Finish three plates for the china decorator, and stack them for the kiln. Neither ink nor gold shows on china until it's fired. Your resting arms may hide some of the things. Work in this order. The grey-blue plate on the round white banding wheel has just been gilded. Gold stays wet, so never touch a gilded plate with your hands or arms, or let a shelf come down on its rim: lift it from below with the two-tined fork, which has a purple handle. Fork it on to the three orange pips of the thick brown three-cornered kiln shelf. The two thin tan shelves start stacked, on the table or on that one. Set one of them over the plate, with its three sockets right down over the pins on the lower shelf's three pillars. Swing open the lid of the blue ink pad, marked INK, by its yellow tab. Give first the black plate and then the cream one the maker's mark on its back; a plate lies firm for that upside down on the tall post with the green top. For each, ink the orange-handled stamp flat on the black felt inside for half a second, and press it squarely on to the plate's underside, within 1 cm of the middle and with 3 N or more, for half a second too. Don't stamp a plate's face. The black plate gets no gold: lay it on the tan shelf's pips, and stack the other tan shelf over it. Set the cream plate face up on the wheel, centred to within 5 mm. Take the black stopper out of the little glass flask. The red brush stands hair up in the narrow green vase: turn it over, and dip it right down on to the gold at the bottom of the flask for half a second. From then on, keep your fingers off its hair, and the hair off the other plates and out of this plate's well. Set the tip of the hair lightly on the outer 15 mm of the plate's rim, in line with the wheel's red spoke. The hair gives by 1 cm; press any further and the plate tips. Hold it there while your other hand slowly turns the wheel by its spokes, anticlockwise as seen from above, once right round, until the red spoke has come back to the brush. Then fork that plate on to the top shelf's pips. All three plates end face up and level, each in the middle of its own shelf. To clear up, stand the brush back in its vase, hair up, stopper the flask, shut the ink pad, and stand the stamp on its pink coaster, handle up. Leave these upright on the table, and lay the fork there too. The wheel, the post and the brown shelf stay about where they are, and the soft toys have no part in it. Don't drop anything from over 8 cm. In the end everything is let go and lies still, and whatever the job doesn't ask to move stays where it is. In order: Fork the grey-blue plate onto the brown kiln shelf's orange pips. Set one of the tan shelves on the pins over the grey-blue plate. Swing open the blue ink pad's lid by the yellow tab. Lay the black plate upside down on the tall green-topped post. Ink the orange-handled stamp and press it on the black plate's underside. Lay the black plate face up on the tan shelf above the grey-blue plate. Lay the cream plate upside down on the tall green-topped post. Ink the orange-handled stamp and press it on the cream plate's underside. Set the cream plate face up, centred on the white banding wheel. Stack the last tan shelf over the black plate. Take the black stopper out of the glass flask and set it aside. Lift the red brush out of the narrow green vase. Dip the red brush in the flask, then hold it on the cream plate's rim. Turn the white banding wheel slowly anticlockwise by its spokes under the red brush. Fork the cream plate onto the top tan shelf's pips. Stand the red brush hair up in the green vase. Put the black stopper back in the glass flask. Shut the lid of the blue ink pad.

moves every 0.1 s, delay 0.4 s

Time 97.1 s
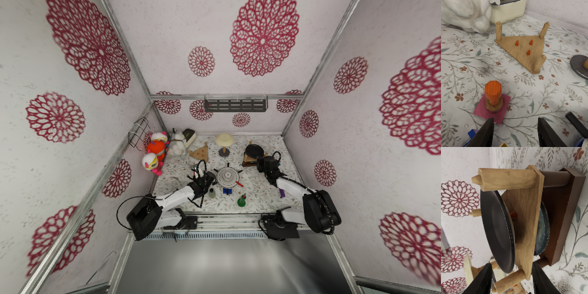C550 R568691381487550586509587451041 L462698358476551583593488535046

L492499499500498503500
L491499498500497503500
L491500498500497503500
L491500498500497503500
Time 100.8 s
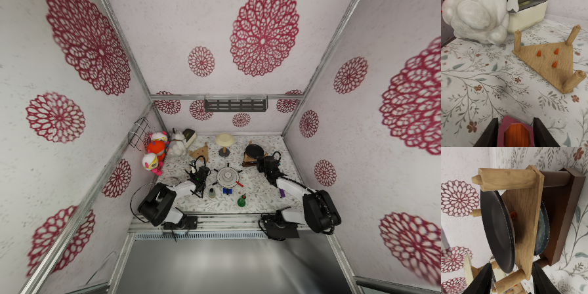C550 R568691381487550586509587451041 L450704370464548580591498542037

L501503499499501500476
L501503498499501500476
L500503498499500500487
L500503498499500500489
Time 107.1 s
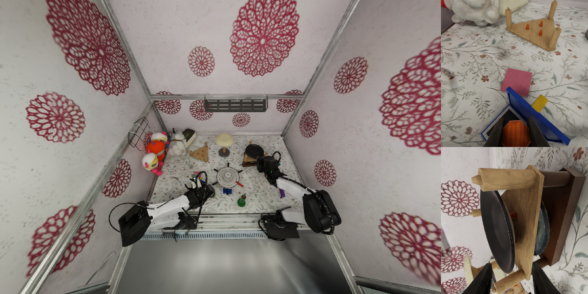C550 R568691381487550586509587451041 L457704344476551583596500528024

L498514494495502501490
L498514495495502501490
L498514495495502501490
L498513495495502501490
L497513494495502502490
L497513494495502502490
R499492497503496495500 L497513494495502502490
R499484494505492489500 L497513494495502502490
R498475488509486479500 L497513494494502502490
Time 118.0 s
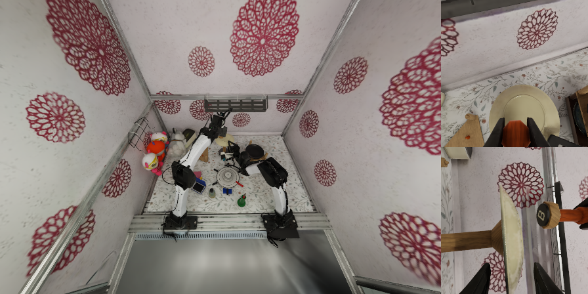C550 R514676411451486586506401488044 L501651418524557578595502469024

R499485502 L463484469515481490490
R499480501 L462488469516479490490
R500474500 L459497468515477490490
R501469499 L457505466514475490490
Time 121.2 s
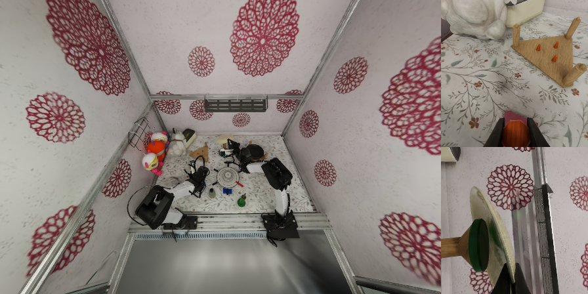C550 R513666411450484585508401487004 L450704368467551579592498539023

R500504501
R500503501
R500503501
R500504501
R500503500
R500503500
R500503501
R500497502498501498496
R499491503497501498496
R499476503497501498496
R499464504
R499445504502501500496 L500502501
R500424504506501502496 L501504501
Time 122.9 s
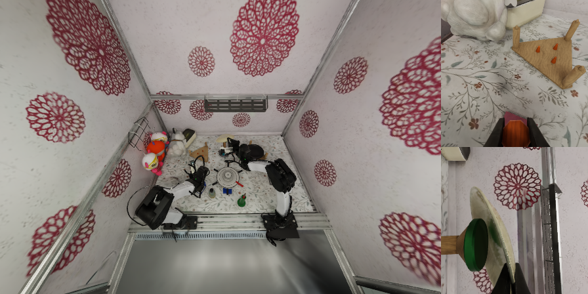C550 R512664412450496587502400496004 L450704369467551580592497539023

R526427440482497543496 L498510497497500502490
R528449439477498544496 L498509497497500502490
R525467441474499544496 L498509497497500502529
R522476443473500544496 L498508497497500502529
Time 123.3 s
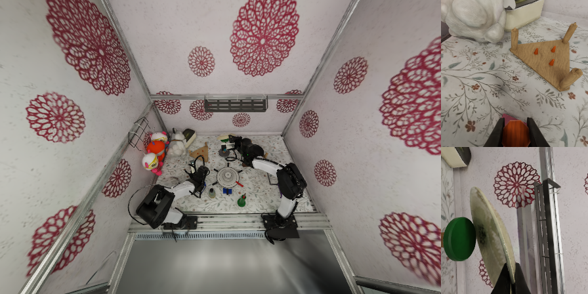C550 R515652407451505587510401511004 L451704369468550581592496539023

R518480446473501545496 L498508497498500502519
R516480450474503546496 L499506497
R513481455474505546496 L499503491498499501500
R511483458474506546496 L500498486497499501500
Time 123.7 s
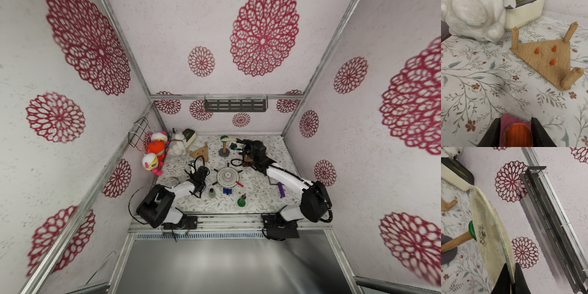C550 R527646388451515586542418538004 L450704369467550580592496539041

R508485461474508546496 L503492479
R507488463474510546496 L504486475
R506490465474512545496 L505486478
R507491467474513544496 L504487482500498500500
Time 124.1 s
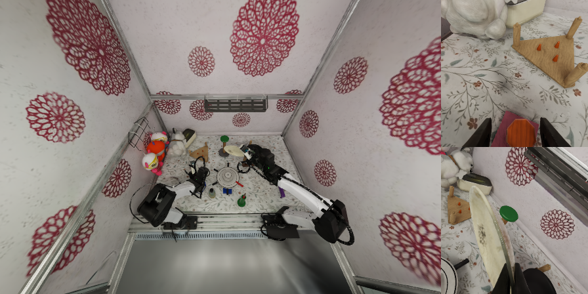C550 R535652372451529582569455557004 L450706368466551579592499540051

R506493471474515544496 L501491491
R504496473475517544496 L501490497501498499500
R500500479475518544496 L500491501
R496501483475519544496 L501491502
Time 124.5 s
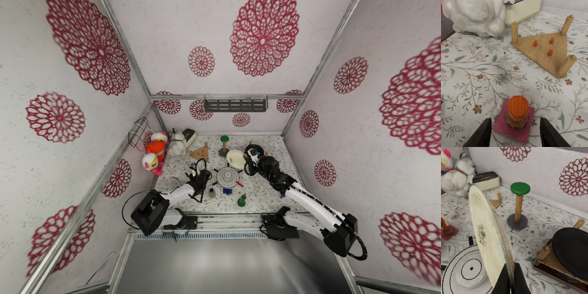C550 R540661359451541577585501553004 L453703362468551580592499538051

R492503491476521544496 L501487500500497499500
R487503495477522545496 L500483497497496500500
R484503500479522545496 L505475501496494501487
R481500503481523546496 L508471503495493502487
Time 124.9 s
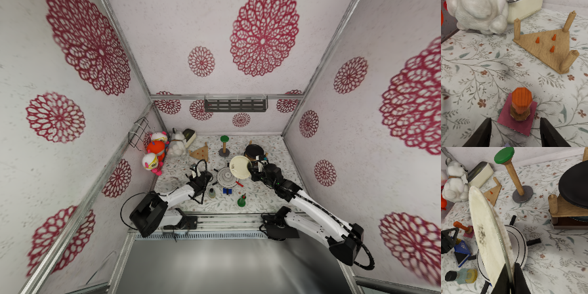C550 R544672349452552570586543527004 L453703360466552579592501539051

R477493508487521544496 L517476520495493501492
R475489511491519541496 L523485533494493501500
R475480513497513534496 L519496553497497496500
R477475514502509528496 L512500566500500490500
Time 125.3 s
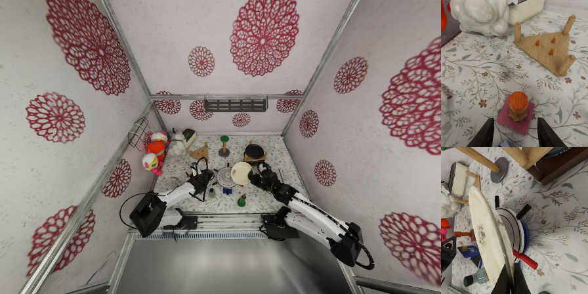C550 R546688343455563563572567484004 L455698361464553577591501541042

R479471513506503521496 L512509560504501492500
R481468512509500516496 L526514552508502495500
R481467511510498513496 L540525535509503500500
R482467511511497511496 L542530523510502504500
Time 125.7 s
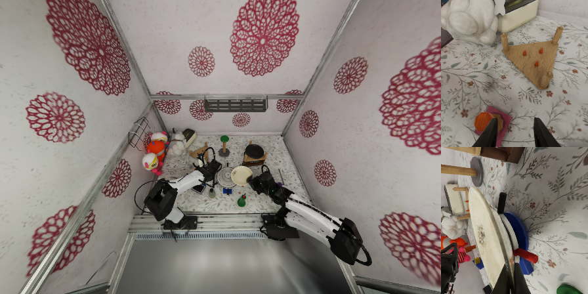C550 R545697341452564560547576456004 L462694373461556573589502546038

R483467511511497510496 L523522520508500504500
R483467511511496510496 L506512522506498502500
R484468511511497510496 L497497520505498499500
R485469511511498509496 L496490517505498499500
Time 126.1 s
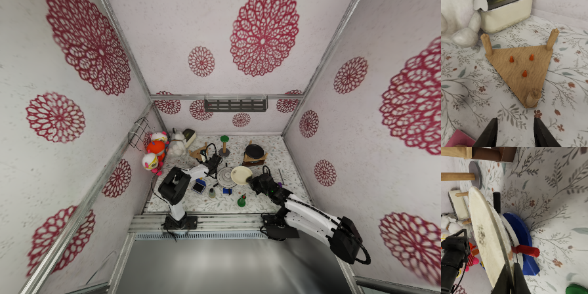C550 R544698342452563561540577451004 L467704387461555574588499547038

R488471512510499508496 L500491510503499499500
R491475510509499506496 L502493507
R494479509507500505496 L501494506
R497486506505500503496 L501495505
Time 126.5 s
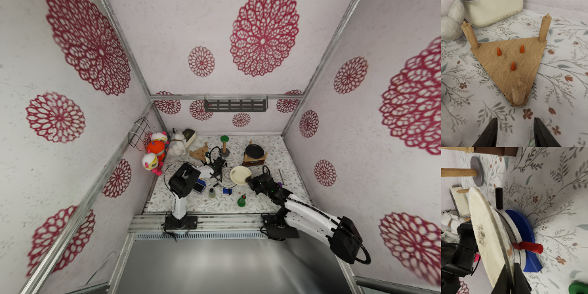C550 R542697341449561560539579453004 L471711390460551576589501546038

R499493504503500501496 L500496504
R500498501 L499499502
R501500500 L498501501
L498502500
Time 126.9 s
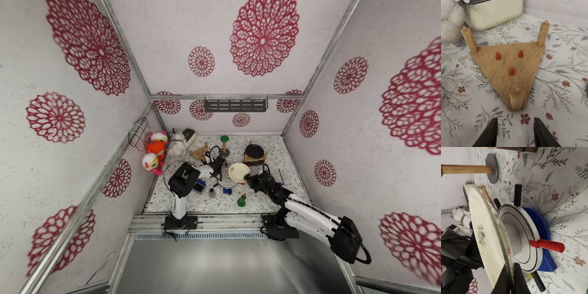C550 R539691343445555563535584458004 L471710392460550577589499546038

L499502499
hold
hold
hold
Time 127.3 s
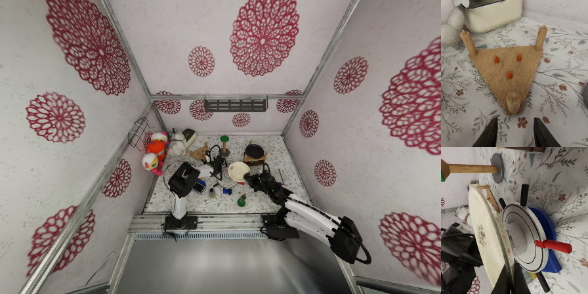C550 R539690344444553564535585460004 L471709393460549577588498547038

hold
hold
hold
hold
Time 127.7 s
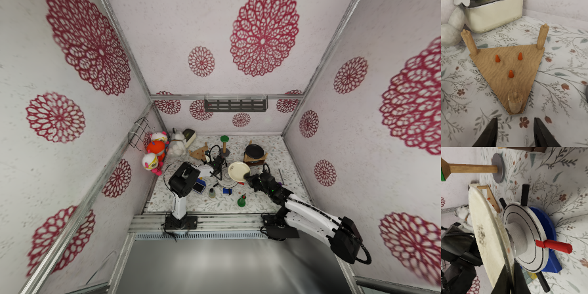C550 R539690344444552564535585461004 L471709393460550577588499547038

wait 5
L498503506
L496505513501501500500
L493509519
L491511522
L493510522
L495508520502502497500
L499505514501503497500
L502502509501503497500
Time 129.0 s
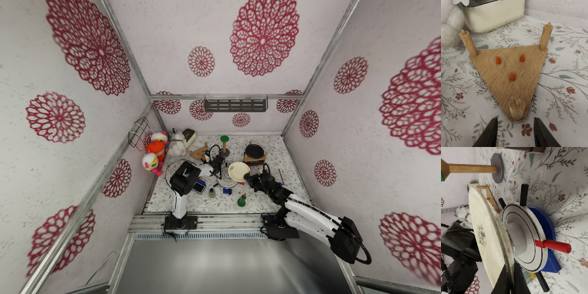C550 R539690344444553564535585460004 L468712395458549576588501548038

L505500505501503497491
L505500504501503497491
L505500504501502497500
L504500503500502498500
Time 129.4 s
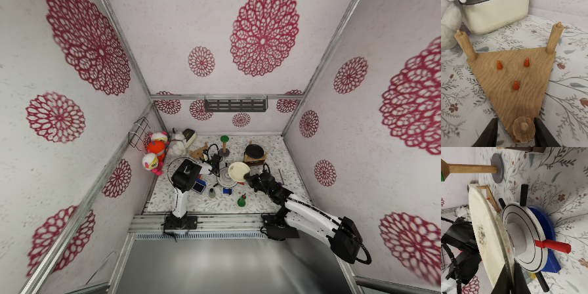C550 R539690344444553564535585460004 L465715400457549576587502549038

L503501502
L502501502
hold
hold
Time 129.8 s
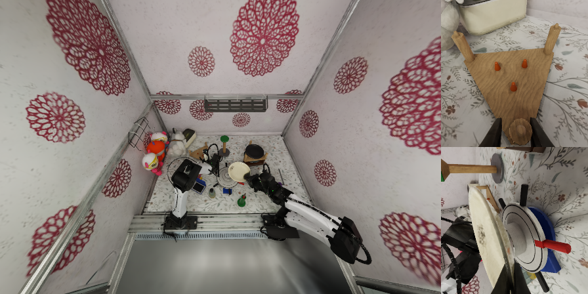C550 R539690344444553564535585460004 L466714401458549576588501548030

L500500500500500500478
L499499500500500500478
L499499500500500500490
L500499500500500500491
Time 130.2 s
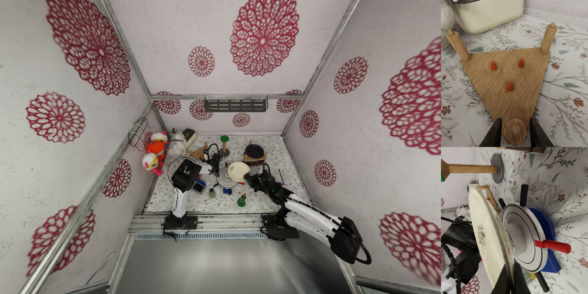C550 R539690344444553564535585460004 L467715401460550577588500547030

L500500500500500500491
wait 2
L499494499
L499488499
L499481499
L500474500
L500475500
L500477500
L499480500503499499490
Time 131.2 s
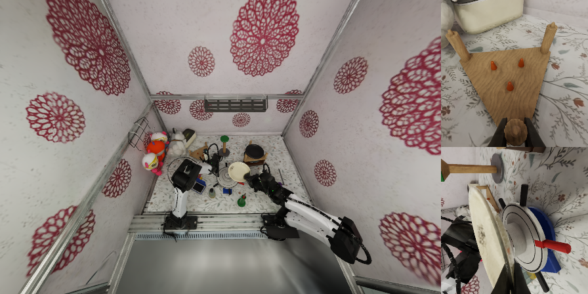C550 R539690344444553564535585460004 L466715401460550577589500546018

L499482501504499499490
L500481501504499499490
L500481502505499499490
L500482502504499499490
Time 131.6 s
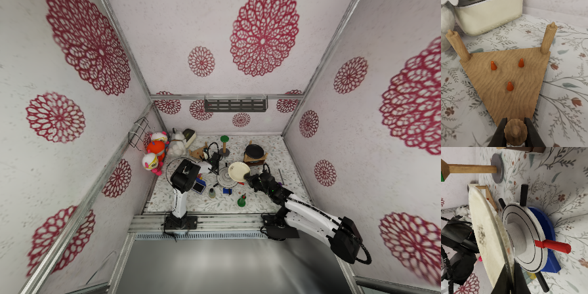C550 R539690344444553564535585460004 L467713401460552576589502546018

L499488501503499500490
L499494501
hold
hold
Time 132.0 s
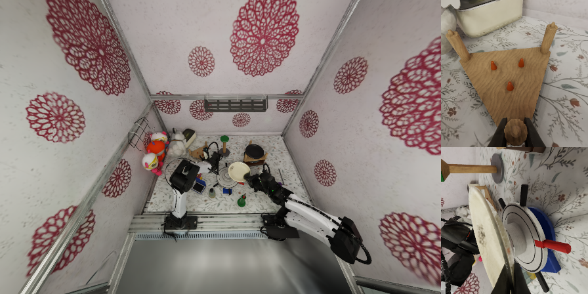C550 R539690344444553564535585460004 L467710401460551576589500546018

hold
hold
hold
hold
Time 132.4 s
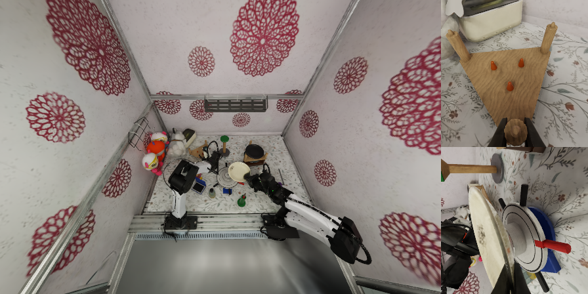C550 R539690344444553564535585460004 L467708401461550577589499546018

L501502499
L501502499
L502488495500502499490
L502474490501503499490
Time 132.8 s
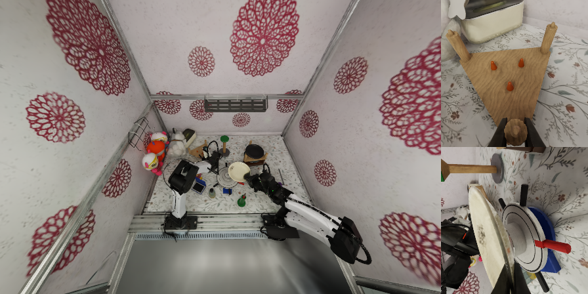C550 R539690344444553564535585460004 L466708401460549577588499547018

L503456482501506499490
L503445474501509499490
L505446467498511500490
L506454464495513502490
L508461463493515503490
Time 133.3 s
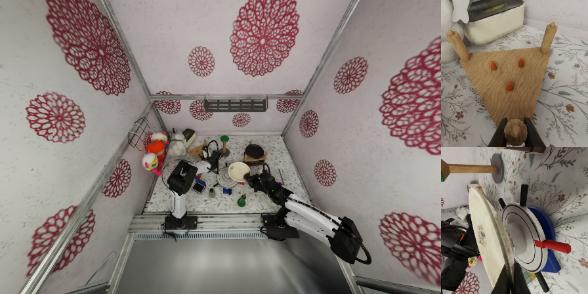C550 R539690344444553564535585460004 L466703400460549578589499546018

L509463463492516504490
L511462464492518503490
L513458466492519503490
L517452469494521502490
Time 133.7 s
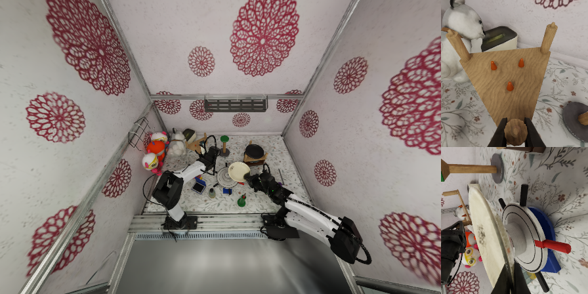C550 R539690344444553564535585460004 L467680393467544583592495539018

L520450469495523502490
L530454469495529502490
L539458470496535502490
L558473479496541502490
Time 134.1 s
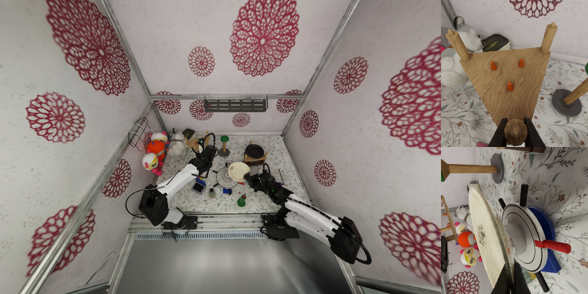C550 R539690344444553564535585460004 L469663383478546586597499526018

L574485487497545501490
L585503497498544501490
L590514504499542500490
L588521510500539498490
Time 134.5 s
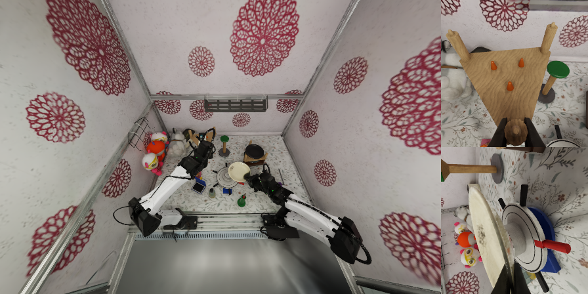C550 R539690344444553564535585460004 L476645374499545589600500501018

L586517513501536496490
L583511515503534494490
L582507515505533492490
L580508515505532492490
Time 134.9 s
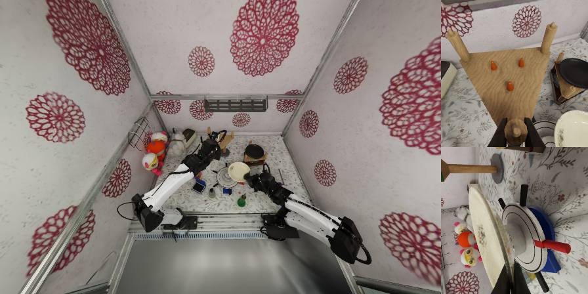C550 R539690344444553564535585460004 L496646374529550582594503465018

L578511514504532492490
L576512514504531492490
L574513513504530492490
L566514512504526492490
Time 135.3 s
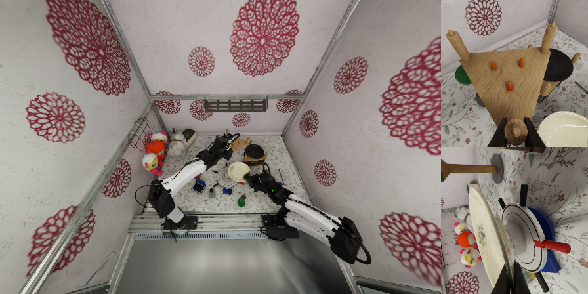C550 R539690344444553564535585460004 L517656380549553569581503441018

L559516510503524492490
L542518504503518493490
L529519500502513493490
L519515496502509494490
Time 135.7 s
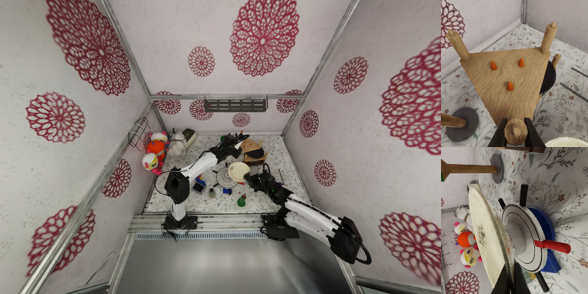C550 R539690344444553564535585460004 L536665387563553556565502424018

L515514494501508494490
L514514494500507495490
L513512493499507496490
L513509493499507496490
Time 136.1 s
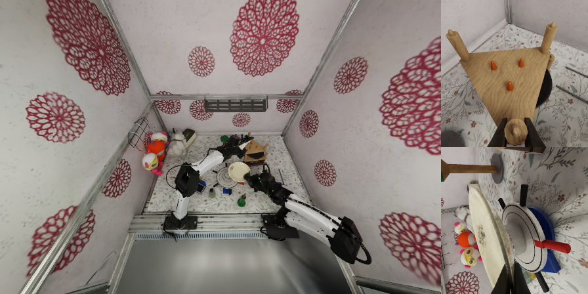C550 R539690344444553564535585460004 L545672390570552549557502418018

L513508493499507496490
L513508493499507496490
L513508493499507496490
L511508493499506496490
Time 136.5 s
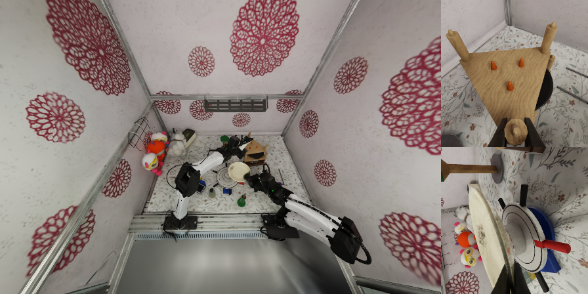C550 R539690344444553564535585460004 L546674390570551550556503417018

L508506494499505497490
L505502497500503498490
L503497499
L501496500
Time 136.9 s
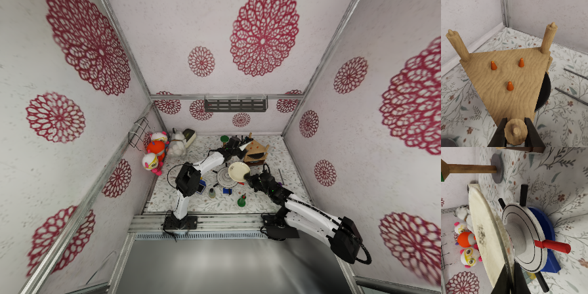C550 R539690344444553564535585460004 L547675390573550548554502416018

L499498500
hold
hold
hold
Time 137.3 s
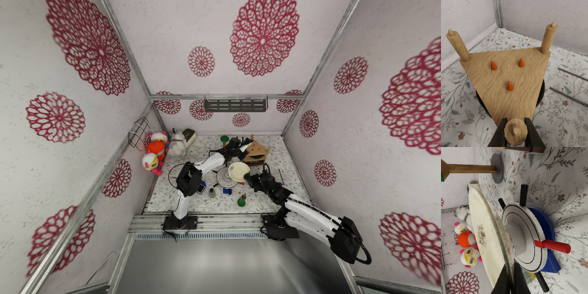C550 R539690344444553564535585460004 L549676388575548545551500414018

L499502501
L499505501499500501490
L500507501
L500510502498500502490
L500512502498499502490
L500514502498500502490
L500510502
L499507502
L499506501
L499505501
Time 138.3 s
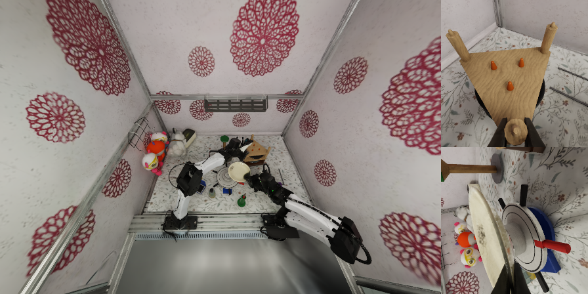C550 R539690344444553564535585460004 L550678389575549544551500414018

L499505501
L499505501
L500505501
L500505501
L500503501
L500502500
L500503500
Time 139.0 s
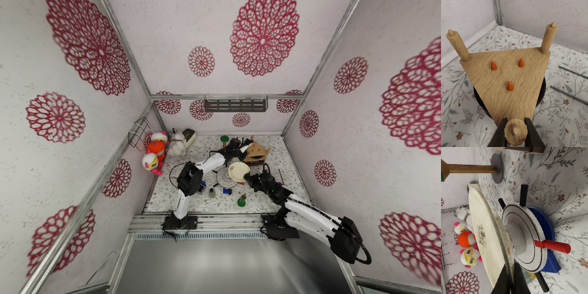C550 R539690344444553564535585460004 L550679389575549544551500414018

L500503500
L500503500
L500502500
L500502500
L500502500
L500502500
L500502500
L500502500
L500502500
L500502500
L500502500
L500502500
hold
L500502500499500501523
L500502500499500501523
L500501500499499501516
L499493499
L499488500
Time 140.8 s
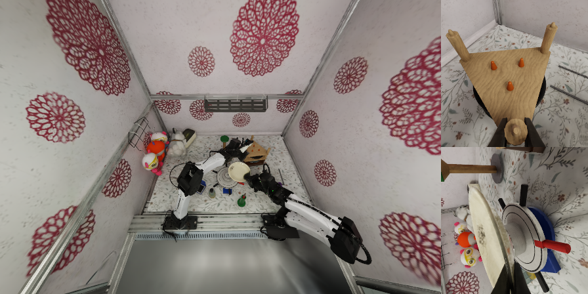C550 R539690344444553564535585460004 L550679389575550544551500414021

L498488501
L498489500
L498490500
L498491500
